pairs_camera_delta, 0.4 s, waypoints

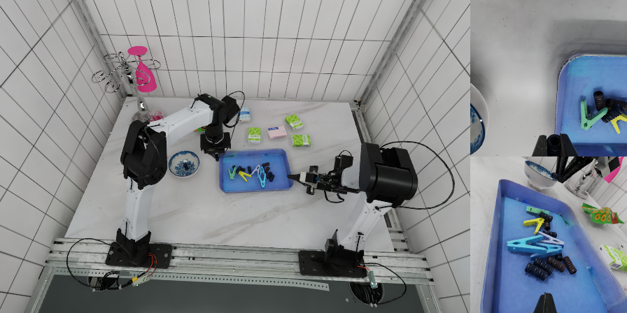R 204 75 899, -93 -14 33, 19 -97 12, 0. L -67 -6 909, 0 56 83, 100 -7 5, 11. Camera 833, -1 -57 -82

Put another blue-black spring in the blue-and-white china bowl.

R: position x=+2 y=+6 z=+9 rotation rx=-1.6 ry=+2.6 rz=-0.6 | L: position x=-92 y=+4 z=-11 rotation rx=+3.2 ry=+5.7 rz=+5.9 grip=-11
